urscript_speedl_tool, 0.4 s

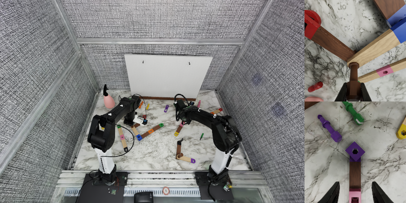R 257 822 521, 29 85 44, 83 0 -55, 50. L -154 805 456, -12 99 3, -21 0 -98, 20. Camera 886, 0 77 64, 100 0 0

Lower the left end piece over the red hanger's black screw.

speedl(in_tool([0.000, 0.000, 0.000, 0.00, 0.00, 0.00]), a=5) # right
rq_move(117) # right
speedl(in_tool([0.001, 0.002, 0.019, -0.01, 0.00, 0.00]), a=5) # left
rq_move(255) # left
